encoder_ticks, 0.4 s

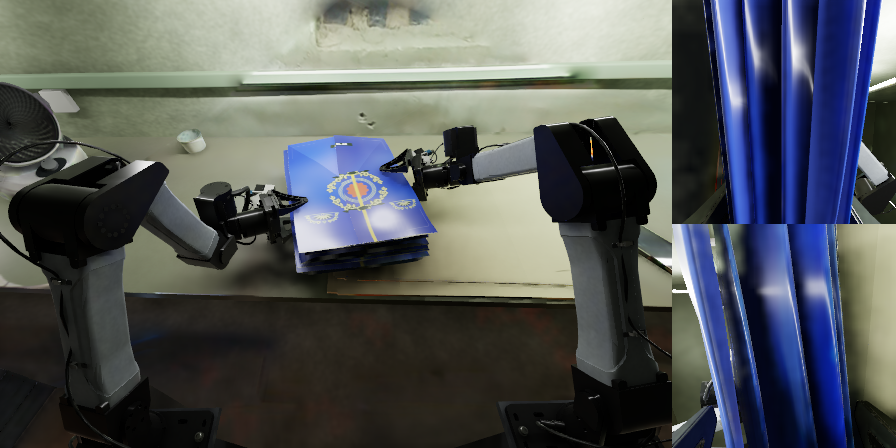R joints 8 138 92 3 -62 51, 517 -108 62, 22 92 -32, -8 -31 -95, 91. L joints -12 124 48 64 54 -81, 413 103 77, 39 -91 -13, 7 -11 99, 61. Camera -50 10 554, 66 3 -75, -1 -100 -5
2139,3615,3099,2076,1342,2629,91,1911,3461,2590,2779,2667,1123,61

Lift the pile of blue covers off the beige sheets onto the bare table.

2151,3619,3101,2067,1325,2608,92,1911,3461,2590,2779,2667,1123,58
